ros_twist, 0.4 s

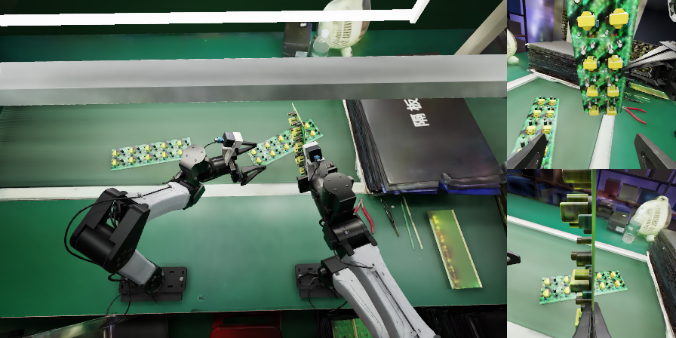R 305 -192 233, 94 18 -29, 24 -96 17, 3. L 327 -56 194, 27 -96 -4, -94 -27 21, 86. Camera 0 -38 859, 40 -1 -92, -2 -100 0

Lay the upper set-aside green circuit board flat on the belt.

right_twist: {linear: {x: 0.002, y: 0.045, z: -0.015}, angular: {x: 0.35, y: 0.09, z: 0.02}}
right_gripper: {position: 0.000}
left_twist: {linear: {x: 0.002, y: 0.000, z: 0.000}, angular: {x: -0.01, y: 0.00, z: 0.00}}
left_gripper: {position: 0.085}
